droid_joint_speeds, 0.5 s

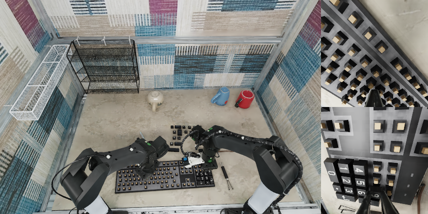R joints 34 98 60 -59 -5 -58, 200 -148 33, -18 0 -98, 98 4 -18, 15. L joints -45 94 54 -51 0 -93, 182 120 29, -3 1 -100, 74 -68 -3, 0. Camera -117 55 899, 63 0 -78, -2 -100 -2

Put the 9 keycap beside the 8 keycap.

[0.00, -0.09, 0.24, -0.33, 0.00, 0.00, 1.00, 0.00, 0.00, 0.00, 0.00, 0.00, 0.00, 1.00]
